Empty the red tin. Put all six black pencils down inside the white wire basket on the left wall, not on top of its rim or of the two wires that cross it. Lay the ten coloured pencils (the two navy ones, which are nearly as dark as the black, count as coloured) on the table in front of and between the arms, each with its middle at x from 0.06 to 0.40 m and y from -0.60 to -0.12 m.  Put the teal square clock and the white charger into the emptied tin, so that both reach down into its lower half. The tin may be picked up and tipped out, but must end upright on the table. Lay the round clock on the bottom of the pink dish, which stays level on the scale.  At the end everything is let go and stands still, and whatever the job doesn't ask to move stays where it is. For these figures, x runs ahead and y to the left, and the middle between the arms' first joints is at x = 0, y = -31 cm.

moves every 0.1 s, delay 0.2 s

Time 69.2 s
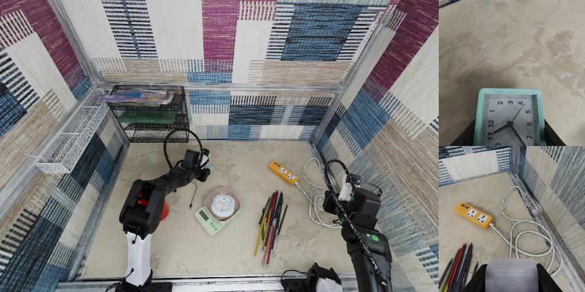C548 R607664334527555579595500468050 L483710391535574558586500448056

L505492499501503499490
L504494499
L502495499
L501495499
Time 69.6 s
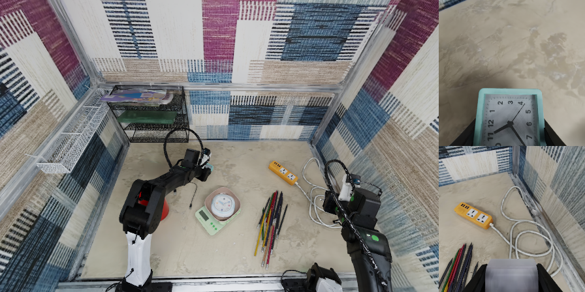C548 R607664334527555579595500468050 L484709391537573557584499446056

L500495500
L500495501
L500495501
L500495501
L500495501
L499495501
L499495501
L499496501
hold
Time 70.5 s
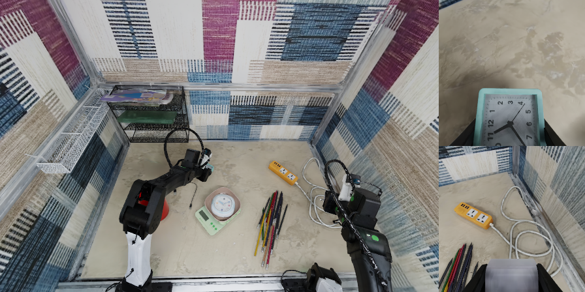C548 R607664334527555579595500468050 L485709390538573557584499445056

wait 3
L502513504
L504524508
L505531510
L506538510
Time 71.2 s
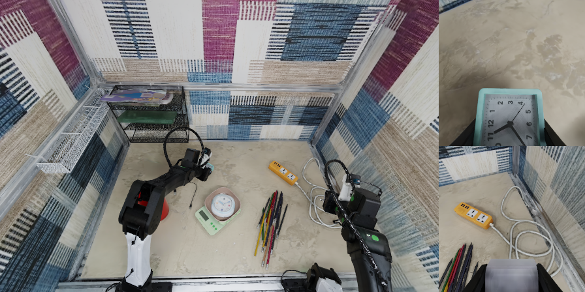C548 R607664334527555579595500468050 L485708391538572558584500445056

L504540506
L503535504
R480501501503493500490 L502525503
R460502503506485500490 L501521502
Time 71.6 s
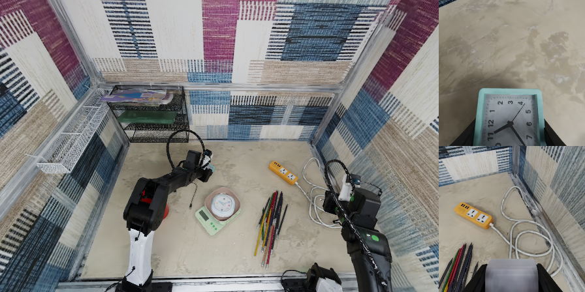C548 R607664334527555579595500468050 L486714393538572558583500445056

R437503504510476499490 L501522501
R429503505513473500490 L500523500
R426502507515472500490 L500524499497499501520
R426498508517473500490 L499521498497499501520
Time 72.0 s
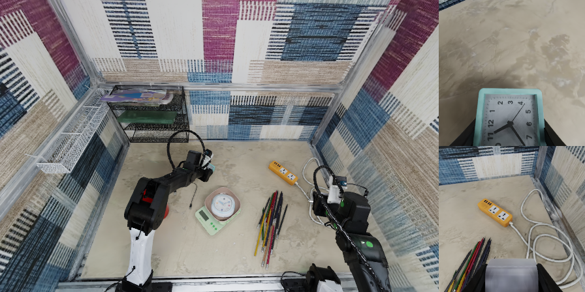C548 R586666334501547588600500499050 L487715394539571559583500445058

R426497510518474500490 L496497494498499501514
R426493510519474501490 L493473489
R426490511520474502490 L489452475495499499500
R424489512521473502490 L485433461492498497500
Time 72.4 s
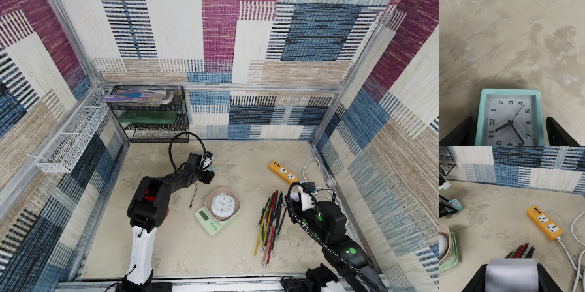C548 R562669335473538589595499530050 L487718393538572557583500445074

R421487510522471502490 L483427445487497494500
R418484508523469503490 L484435433482498493500
R416480505524467504490 L482451423476498492494
R414479502524465505490 L480463418471497492494
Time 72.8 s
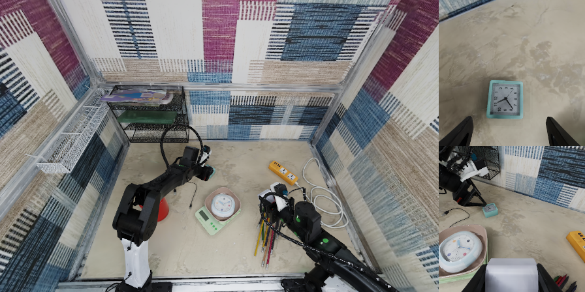C548 R535675339445529579580491559050 L484691382541572555584493446073

R414474500525464507490 L480466416469497492494
R411467499526463508490 L481463415469497492500
R413461498526464510490 L483460421472498492500
R417463495525464509490 L485456427475498491500
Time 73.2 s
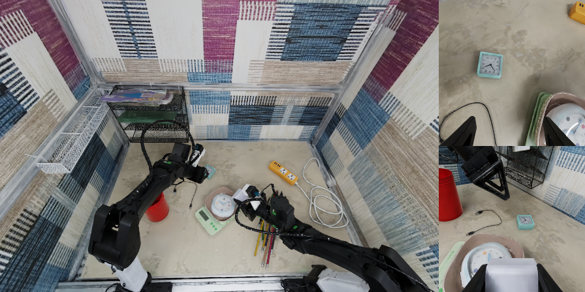C548 R512679341424523561559484579050 L480681364545580541585478452067

R431470493522469508490 L487462435479498492500
R444478491518473506490 L489468441480498493500
R457485490514478504490 L491477450483499495500
R465489490511482503490 L493481458486499495500
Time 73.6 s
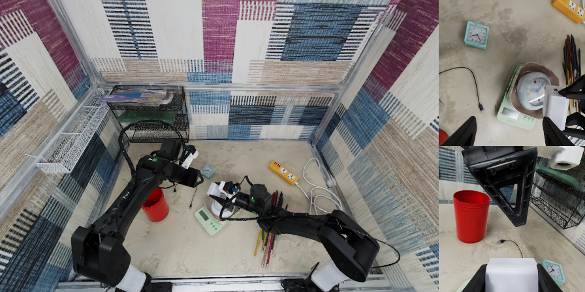C548 R488673343407508536532471590050 L476668348550582528584464459067

R477492491508488502490 L494486468489499496500
R486495491505492501490 L495489475492499497500
R493497493503495501490 L497489481495500497500
R494497495503496501490 L497490484497500497500
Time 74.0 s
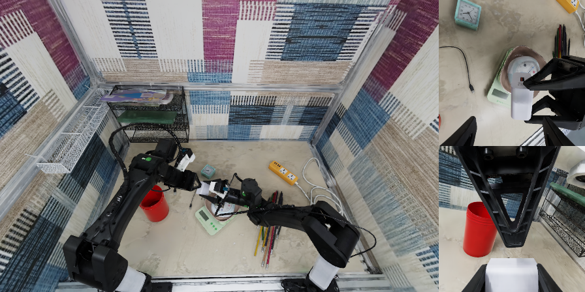C548 R482672342404505526523466591050 L475666343551584521583459463067

R495497496502497501490 L497489486497500497500
R495498497502497501490 L497489486498500498500
R496498498 L497490488
R497500498 L499493491
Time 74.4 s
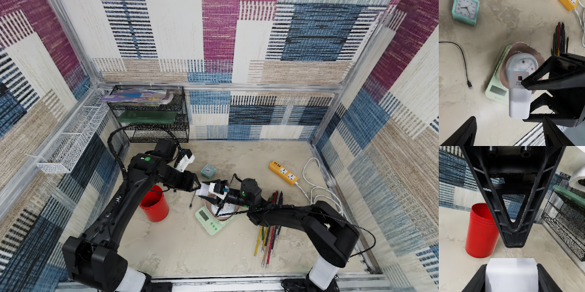C548 R481671341403504524521465591050 L475665341552583520583458463067

R498500499 L500497495
L500501499
L500502501
L500502502
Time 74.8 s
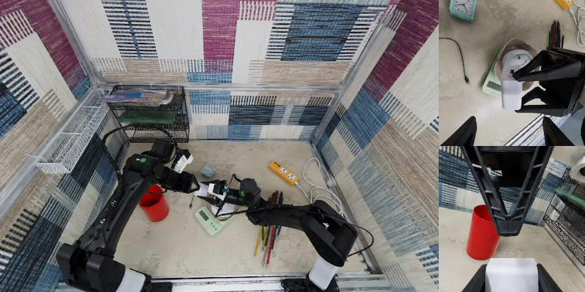C548 R481671341403503523520464591050 L475663339552583520582457463067

L500502502
L500502502
L500502502
L500502502
L500502502
L500502502
L500502502
L500502502
L500502502
L500502502
L500502501
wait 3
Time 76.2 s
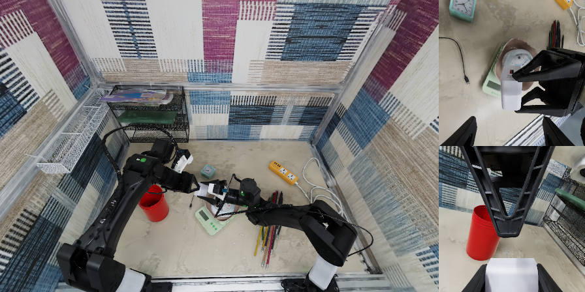C548 R480671341403503523520464591050 L475663339552583520582457463067

hold
L506512502
L513522503
L516527504
L517525505
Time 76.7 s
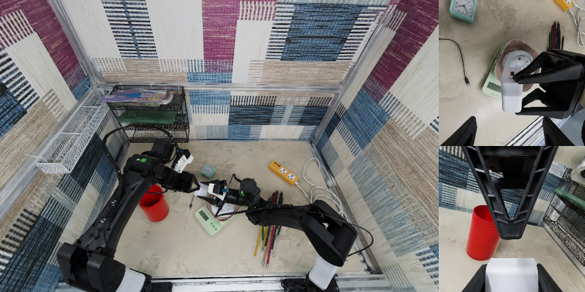C548 R480671341403503523520464591050 L476667339553583519582456464067

L514518507
L511514508
L507509506
L504505504
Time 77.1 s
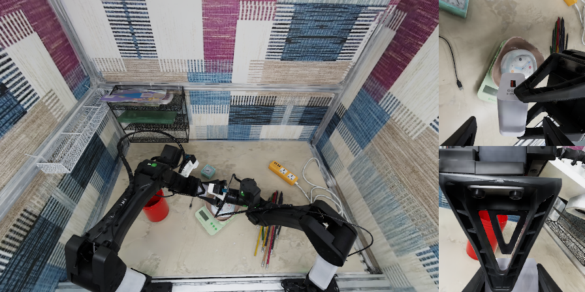C548 R480671341403503523520464591050 L480673340553583519582456464067

L502503502501499501494
L501503500500500501494
L501503499500500501488
L501503498500500501488
